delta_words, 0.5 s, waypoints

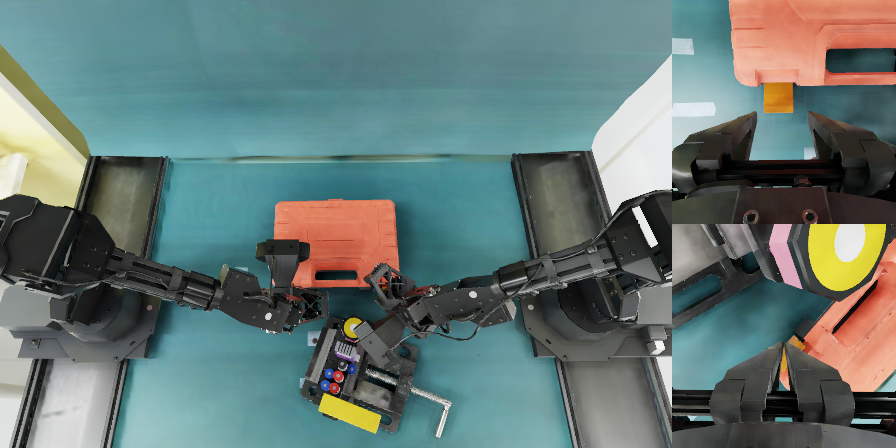R 80 816 218, -33 90 29, -65 -44 62, 0. L -101 824 216, -1 94 34, 100 1 0, 52. Camera 873, -2 91 42, 100 2 0

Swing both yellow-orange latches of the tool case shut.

R right 8 down 18 away 2 tipright 1 L left 4 down 22 away 6 tipaway 0 open 1
